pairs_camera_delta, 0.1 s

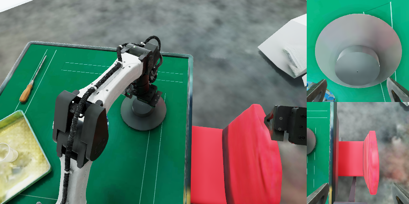R 306 46 404, 7 -1 100, 99 10 -7, 94. L -45 -6 709, -1 48 88, 91 37 -20, 94. Camera 698, 0 -47 -88

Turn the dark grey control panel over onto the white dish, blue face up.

R: position x=+0 y=+0 z=+0 | L: position x=+0 y=+2 z=+0 rotation rx=-0.7 ry=+0.2 rz=+0.2 grip=+1
